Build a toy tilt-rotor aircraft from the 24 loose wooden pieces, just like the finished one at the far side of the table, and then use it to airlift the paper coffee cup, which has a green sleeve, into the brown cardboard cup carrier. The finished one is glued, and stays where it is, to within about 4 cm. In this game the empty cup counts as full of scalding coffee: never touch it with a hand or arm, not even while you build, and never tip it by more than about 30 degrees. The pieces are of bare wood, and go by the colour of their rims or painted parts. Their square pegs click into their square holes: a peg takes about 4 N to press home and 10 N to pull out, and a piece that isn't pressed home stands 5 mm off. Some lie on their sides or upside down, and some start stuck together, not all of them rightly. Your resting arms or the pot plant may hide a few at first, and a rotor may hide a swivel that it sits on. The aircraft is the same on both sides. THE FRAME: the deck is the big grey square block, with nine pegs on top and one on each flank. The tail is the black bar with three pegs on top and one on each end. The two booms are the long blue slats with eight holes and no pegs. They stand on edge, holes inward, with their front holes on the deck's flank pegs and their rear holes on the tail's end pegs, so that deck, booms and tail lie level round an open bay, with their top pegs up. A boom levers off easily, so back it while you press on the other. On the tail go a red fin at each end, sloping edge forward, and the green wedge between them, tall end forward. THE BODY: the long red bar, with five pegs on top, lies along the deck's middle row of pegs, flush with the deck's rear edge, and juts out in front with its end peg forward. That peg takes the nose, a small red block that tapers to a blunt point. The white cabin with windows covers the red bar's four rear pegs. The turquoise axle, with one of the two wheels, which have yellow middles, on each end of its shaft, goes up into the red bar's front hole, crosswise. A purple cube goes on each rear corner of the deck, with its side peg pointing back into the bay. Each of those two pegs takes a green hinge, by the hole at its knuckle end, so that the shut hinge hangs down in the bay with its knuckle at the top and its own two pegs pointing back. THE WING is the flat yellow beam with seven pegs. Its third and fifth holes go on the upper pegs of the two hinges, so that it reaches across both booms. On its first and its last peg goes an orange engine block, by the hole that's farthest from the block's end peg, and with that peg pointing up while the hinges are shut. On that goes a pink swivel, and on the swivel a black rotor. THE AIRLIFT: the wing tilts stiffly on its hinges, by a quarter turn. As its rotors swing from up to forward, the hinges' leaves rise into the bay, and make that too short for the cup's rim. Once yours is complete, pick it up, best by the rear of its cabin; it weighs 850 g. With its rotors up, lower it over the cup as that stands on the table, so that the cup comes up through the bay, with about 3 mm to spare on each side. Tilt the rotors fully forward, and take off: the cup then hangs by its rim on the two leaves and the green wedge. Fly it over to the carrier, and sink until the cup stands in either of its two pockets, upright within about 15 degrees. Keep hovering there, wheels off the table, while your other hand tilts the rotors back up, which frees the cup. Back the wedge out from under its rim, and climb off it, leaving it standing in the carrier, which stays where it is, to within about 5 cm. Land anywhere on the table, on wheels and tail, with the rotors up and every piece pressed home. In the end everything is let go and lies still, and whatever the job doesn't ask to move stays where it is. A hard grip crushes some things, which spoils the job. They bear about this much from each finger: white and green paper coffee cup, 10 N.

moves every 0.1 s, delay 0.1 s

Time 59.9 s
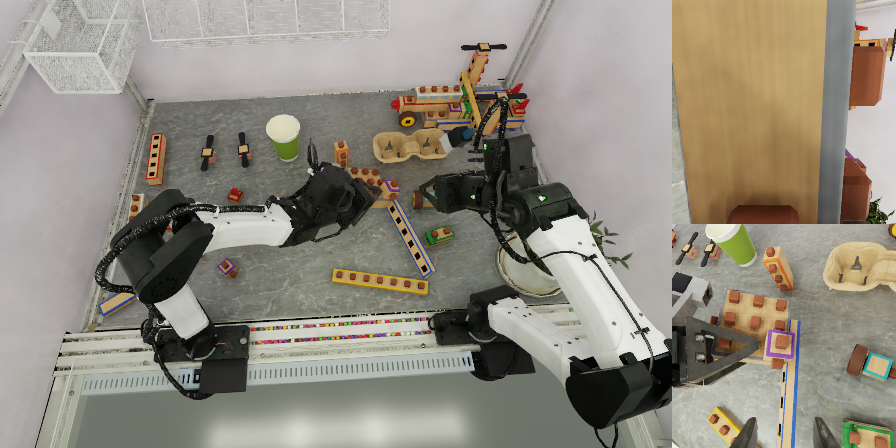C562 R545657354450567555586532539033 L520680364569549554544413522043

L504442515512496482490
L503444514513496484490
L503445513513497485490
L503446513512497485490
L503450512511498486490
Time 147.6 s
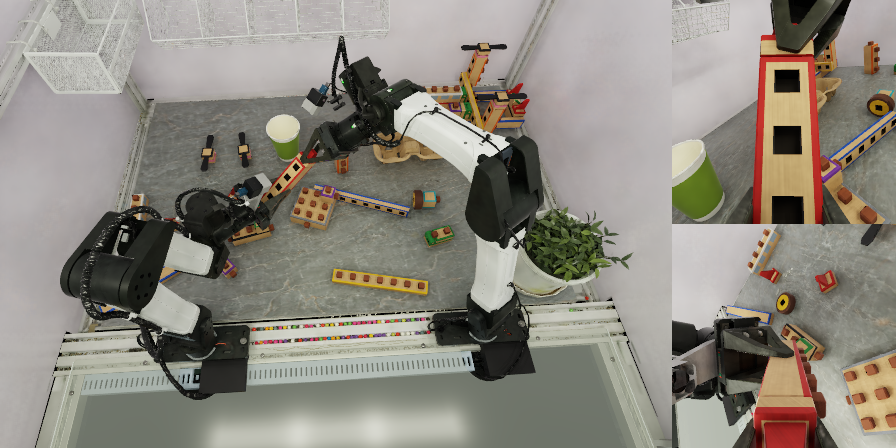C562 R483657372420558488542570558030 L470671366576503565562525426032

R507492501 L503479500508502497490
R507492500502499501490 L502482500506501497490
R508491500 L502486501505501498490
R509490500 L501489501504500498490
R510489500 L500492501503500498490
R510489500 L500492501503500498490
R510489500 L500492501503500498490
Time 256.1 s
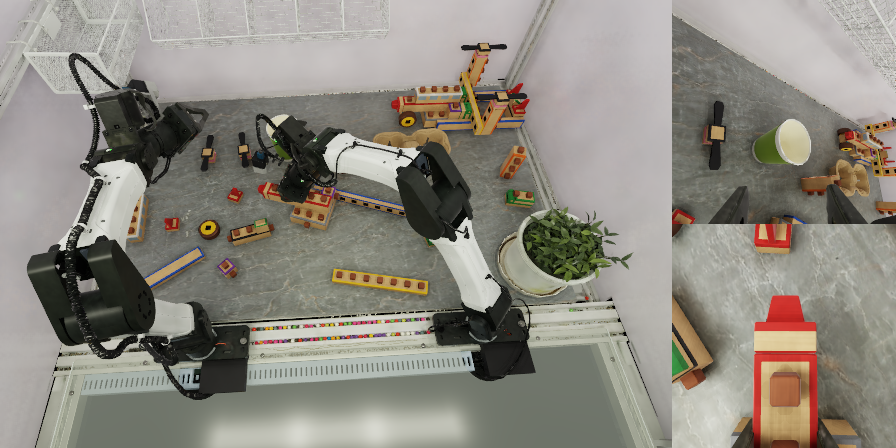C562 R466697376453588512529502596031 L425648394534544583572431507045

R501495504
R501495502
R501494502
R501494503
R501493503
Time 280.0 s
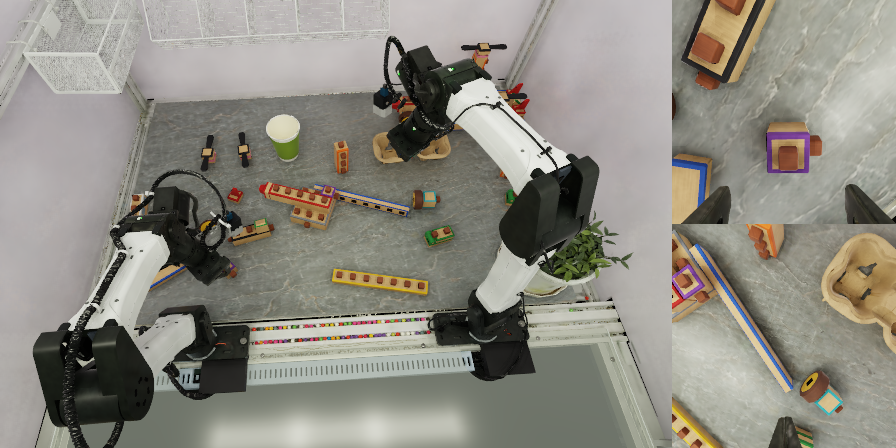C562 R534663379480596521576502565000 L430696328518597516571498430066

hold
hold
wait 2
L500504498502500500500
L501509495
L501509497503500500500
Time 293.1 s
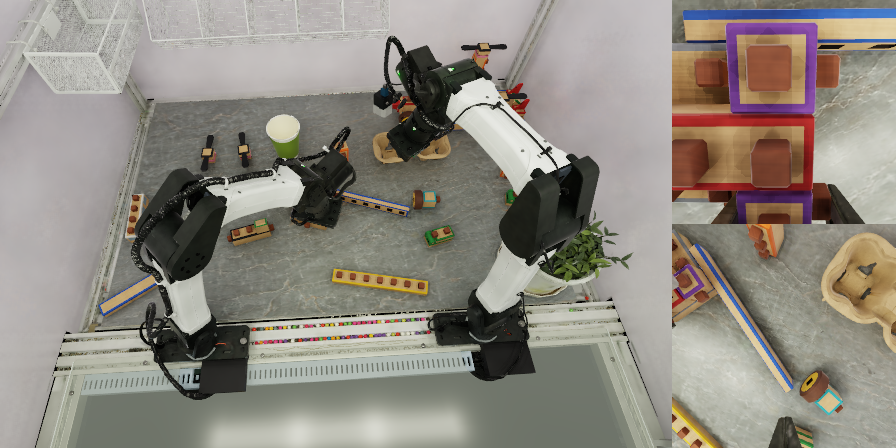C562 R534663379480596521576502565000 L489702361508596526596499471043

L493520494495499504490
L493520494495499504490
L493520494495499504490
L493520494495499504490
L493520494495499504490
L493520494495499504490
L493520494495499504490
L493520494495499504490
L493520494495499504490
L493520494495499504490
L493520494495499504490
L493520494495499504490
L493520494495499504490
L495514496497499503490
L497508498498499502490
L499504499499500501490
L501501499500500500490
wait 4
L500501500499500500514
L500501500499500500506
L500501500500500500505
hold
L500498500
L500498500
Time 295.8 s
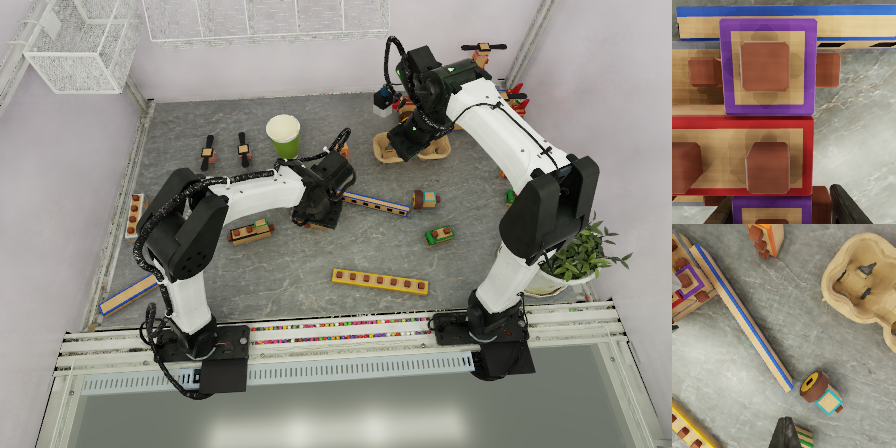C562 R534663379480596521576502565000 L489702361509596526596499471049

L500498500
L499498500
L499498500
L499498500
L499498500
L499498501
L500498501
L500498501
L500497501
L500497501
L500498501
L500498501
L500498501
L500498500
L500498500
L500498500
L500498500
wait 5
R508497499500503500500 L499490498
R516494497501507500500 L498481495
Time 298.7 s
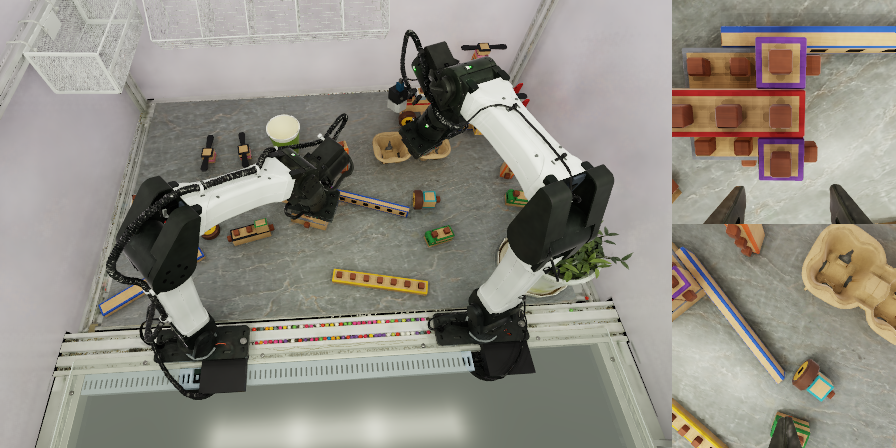C562 R540660379481595524582502558000 L488687359510595528596498471048

R504499498 L465489518496495503500
R503500499 L461494524496495502504
R503500500 L464496524497498500500
R503499500 L468498523497500499500
R503499500 L480499516
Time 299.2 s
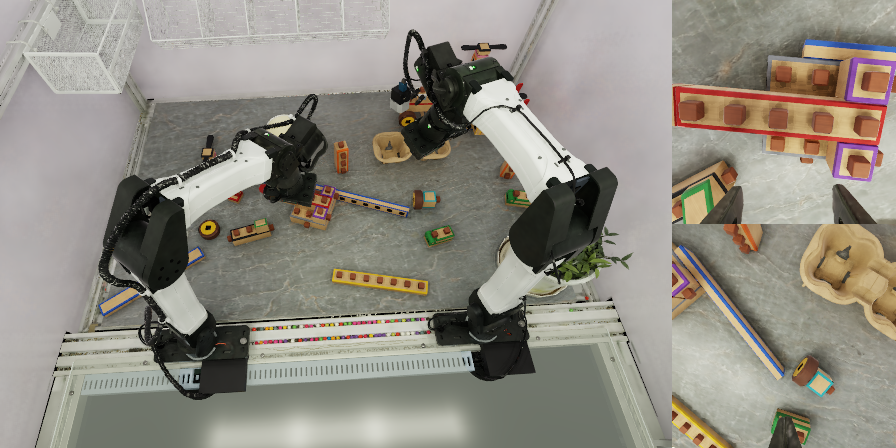C562 R541660378481595524582502557000 L470685368503597525598501481051

R503499500 L480499515498501498500
L477500516498501498500
L470501520498500498500
L476501517
L476502515498500498500
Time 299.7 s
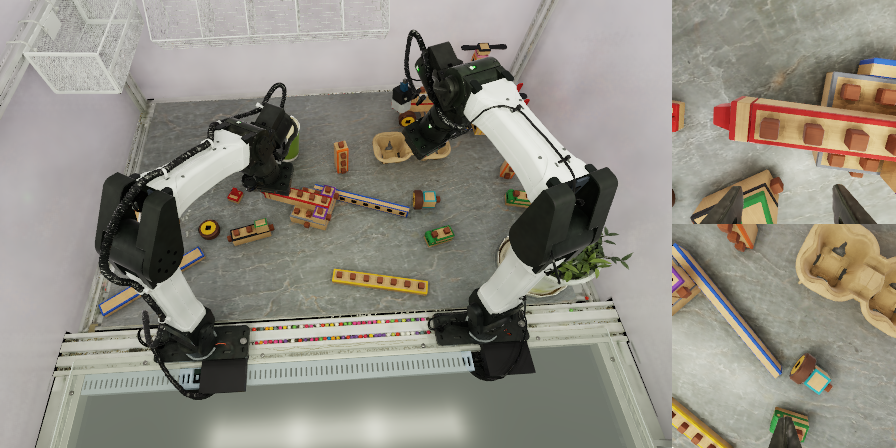C562 R542660378482596524583501556000 L457686374502597524599501485051

L475502514498501498500
L469503516498500498500
L475503514
L475504512498500498500
L474505511498501498500
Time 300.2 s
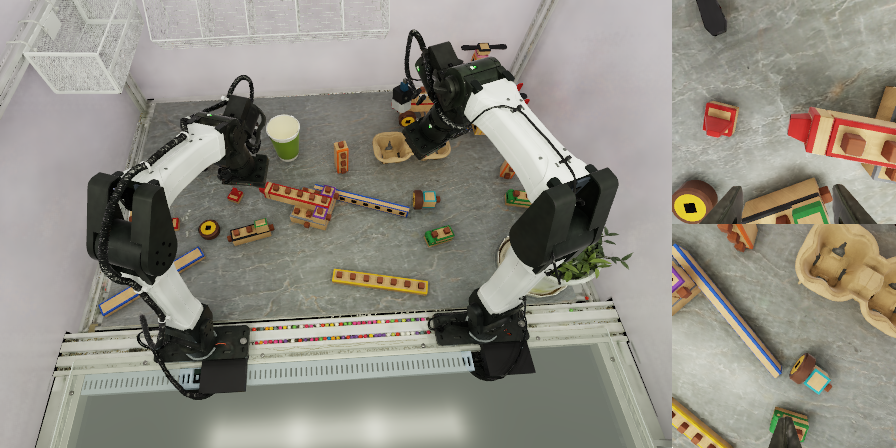C562 R542660378482595524583501556000 L445686378501597523599501489051

L467506512498500498500
L473506511
L474507509498501498500
L472508508498501497500
L465509509498500497500
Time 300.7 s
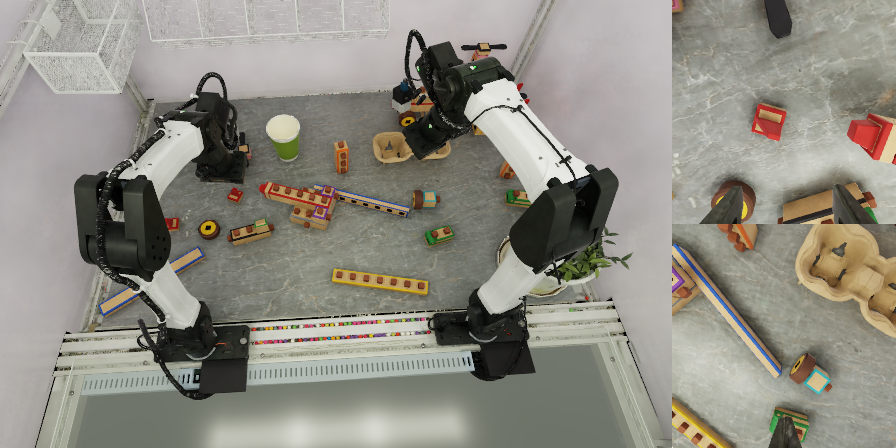C562 R542660378482595524583501556000 L431686380501597523600501493051

L471509508498500498500
L473509506498501498500
L472510505498501498500
L465510505498500497500
L471510505498499497500
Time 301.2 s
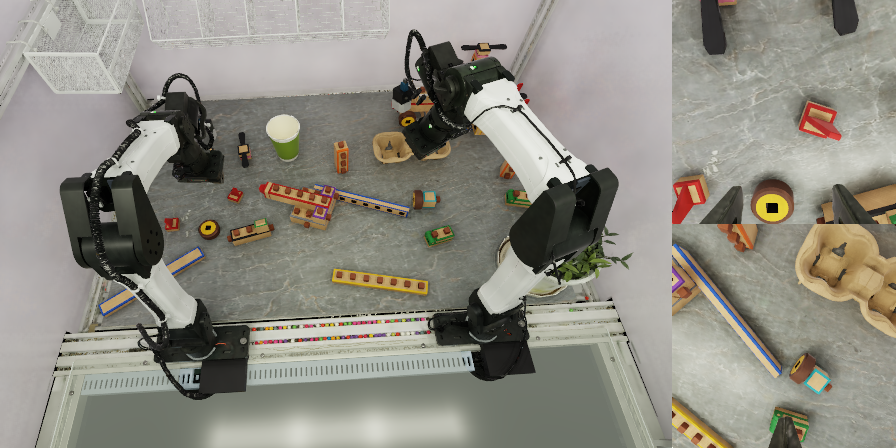C562 R542660378482595524583501556000 L415686379499598522600501499051

L472510503498500497500
L471508503499501497500
L465508501500500497500
L471508502
L472508501500501497500
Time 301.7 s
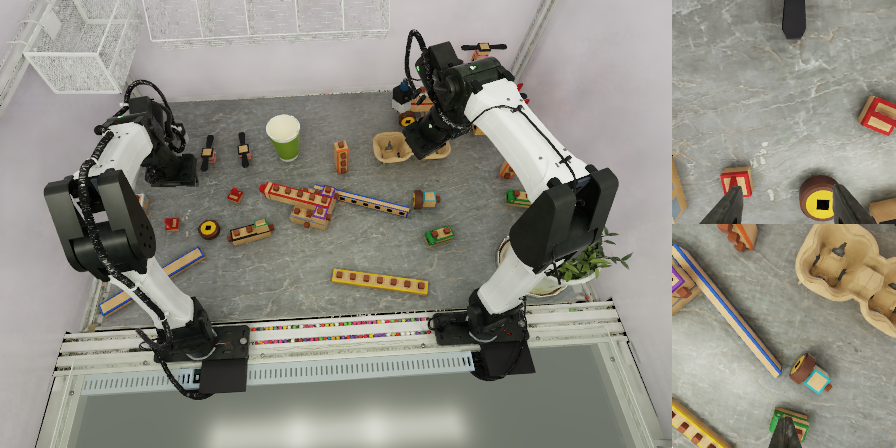C562 R542660378482595524583501556000 L402687377498598521600502504051

L471509500500501497500
L464510498500500497500
L471509499
L472508498501501497500
L472508497502501497500
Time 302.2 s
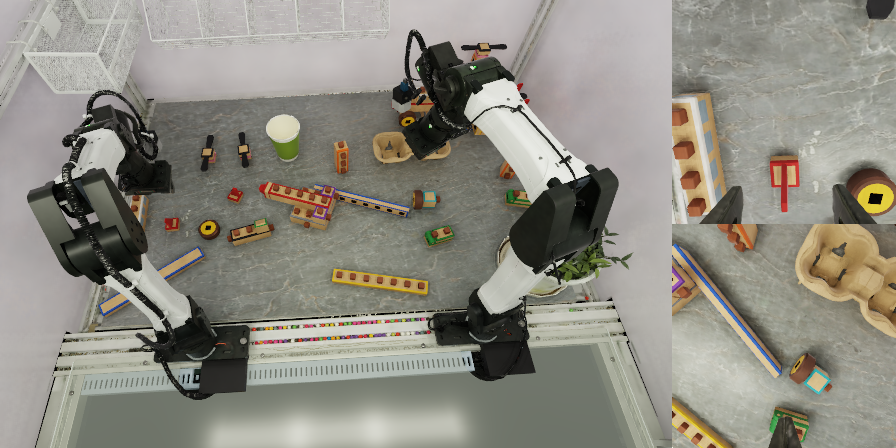C562 R542660378482595524583501556000 L389688372497598521600501507052

L465508494502500497500
L471509497502500497500
L474510497502501497500
L477510498502502497500
L476510496503501497500
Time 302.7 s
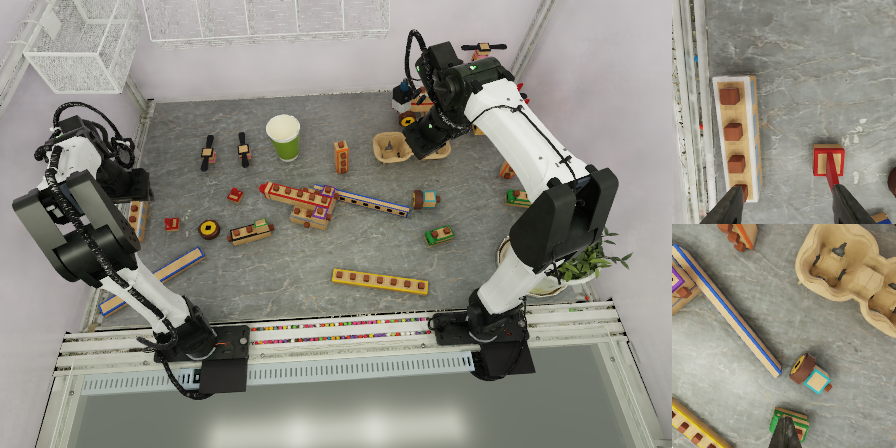C562 R542660378482595524583501556000 L377688366496598521599501511052

L476510496503500497500
L482510499503501497500
L489514503502502497500
L493518505502502497500
L495520506501502496500
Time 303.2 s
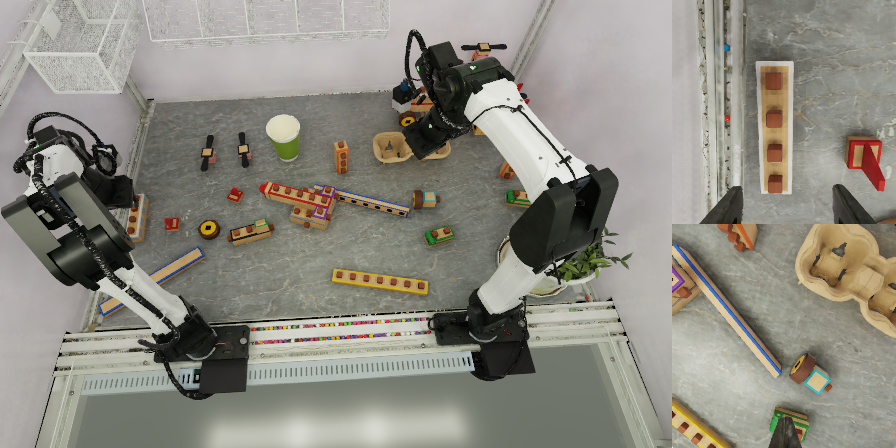C562 R542660378482595524583501556000 L370689364495597523599502512052

L496521505501501496500
L496521504501501496500
L497521504501501496500
L497521504501501496500
L499519504501501496500
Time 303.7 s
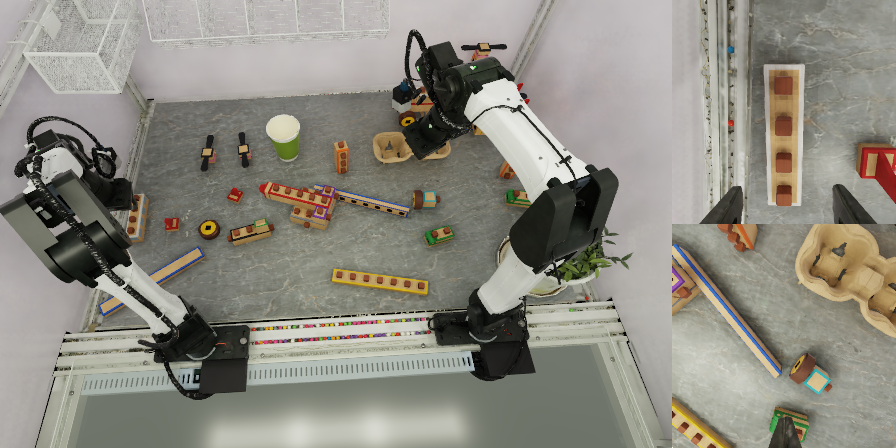C562 R542660378482595524583501556000 L368692364495597523599502512052

L500516503501501496500
L501514503501501496500
L501513503501501496500
L501513503501501496500
L501513503501501496500
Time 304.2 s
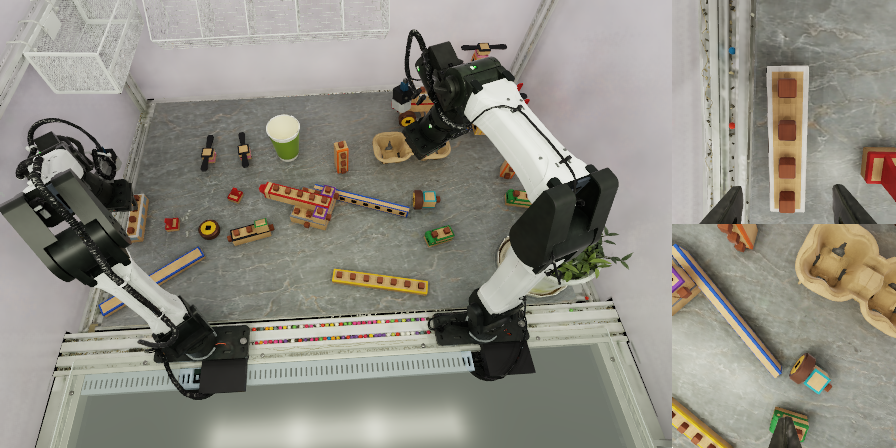C562 R542660378482595524583501556000 L368693364495597524599502512052

L502512502500501496500
L502508501
L501502501
hold
hold
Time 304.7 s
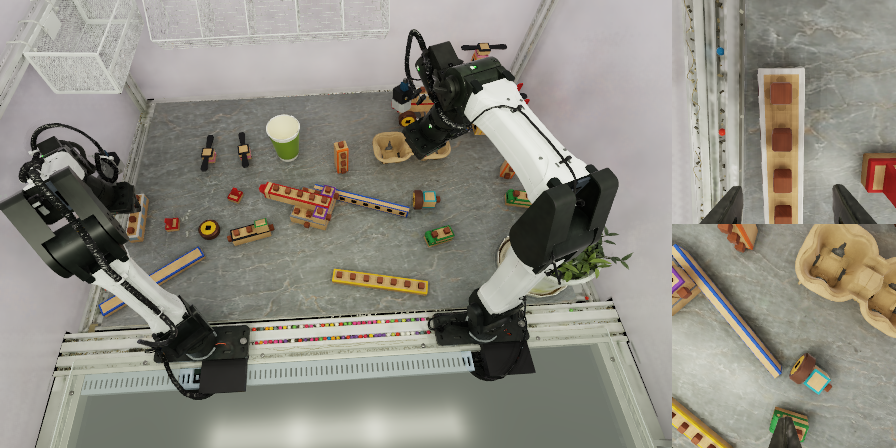C562 R542660378482595524583501556000 L369696365499597524599498511052

hold
hold
L498504498502499501500
L497508495503499501500
L498509496503499501500
L499503501503500502500
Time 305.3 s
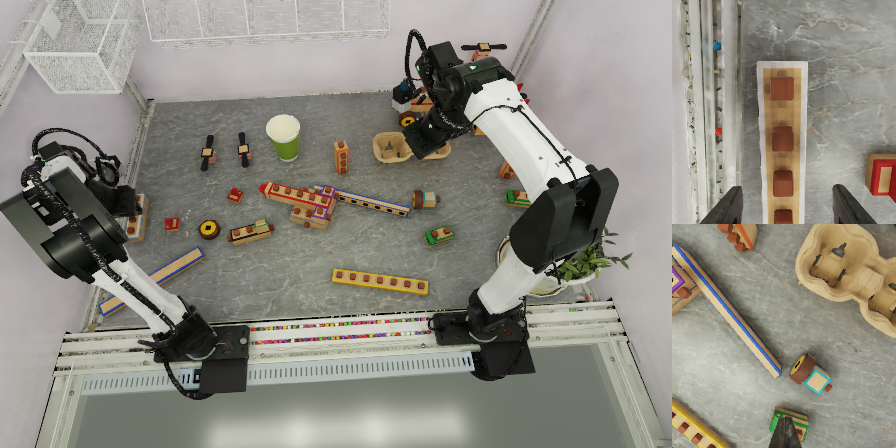C562 R542660378482595524583501556000 L369700362500597524599497513052

L498502508504501503500
L499505509503501502500
L501512508
L502516508
L502516506
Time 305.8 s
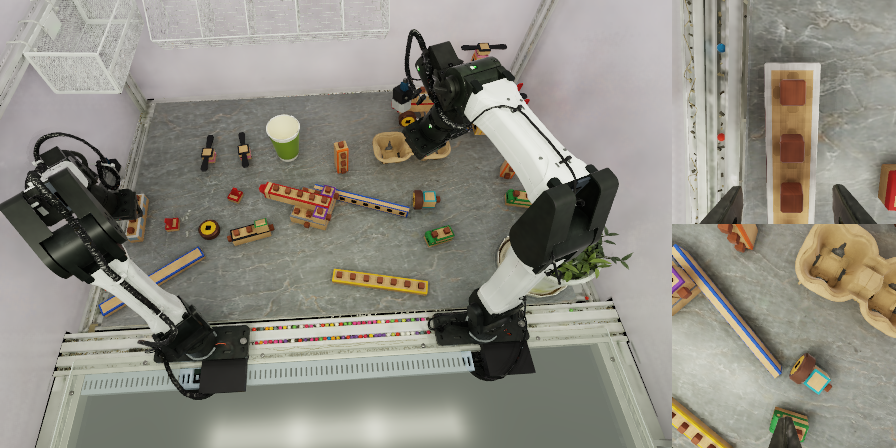C562 R542660378482595524583501556000 L367703364498596526599499513052

L502513506
L501509506
L502509506
L503510506
L504509505
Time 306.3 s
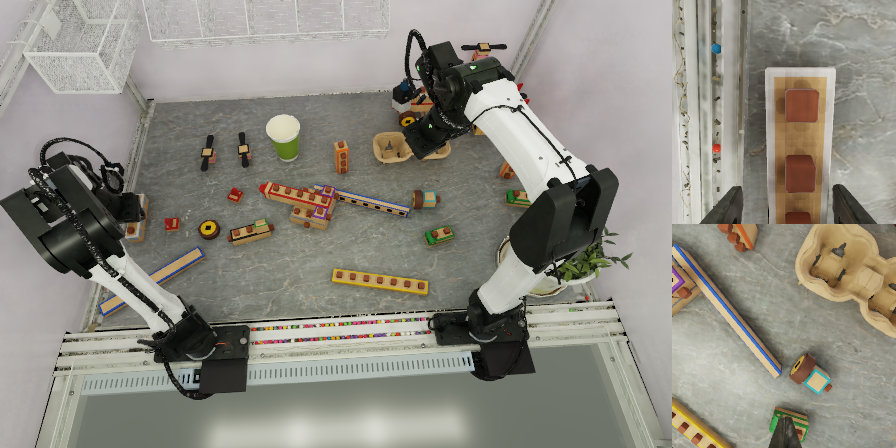C562 R542660378482595524583501556000 L366707365498596527599499513052

L504509505
L504508505
L504507504
L505505503
L505503503
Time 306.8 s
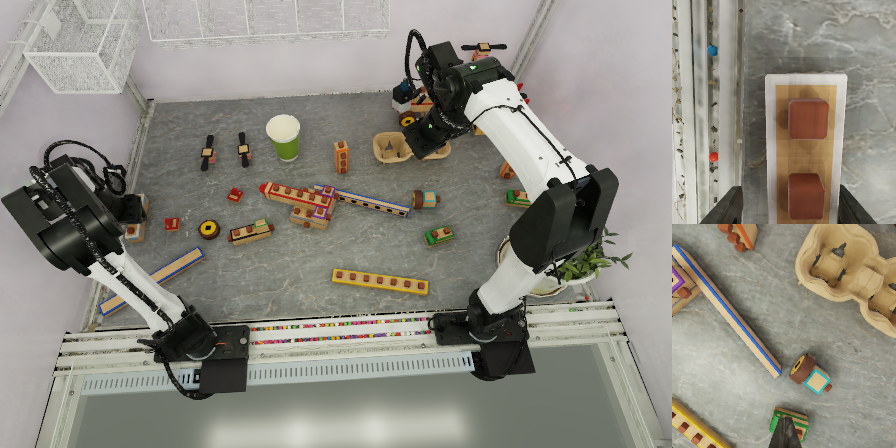C562 R542660378482595524583501556000 L366709366498596527599499512052

L505502503
L505502503
L505502503
L505502502
L503502500
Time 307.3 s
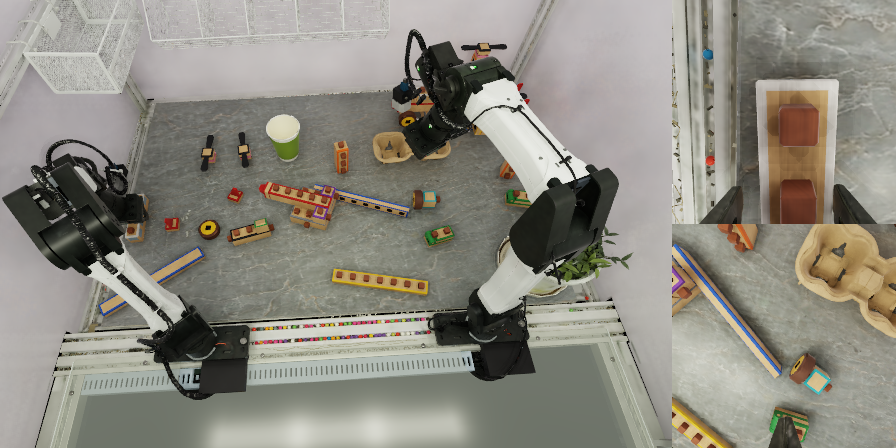C562 R542660378482595524583501556000 L367709367498596527599499511052

hold
hold
hold
hold
L499500500500500501460
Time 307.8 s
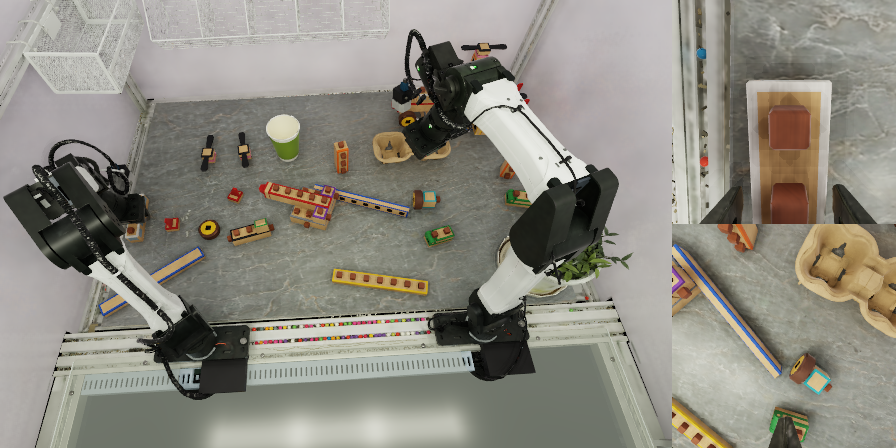C562 R542660378482595524583501556000 L368710366498596527599499512052

L499500500500500501460
L499500500500500501467
L499500500500500501469
L499500500500500501469
L499500500500500501469
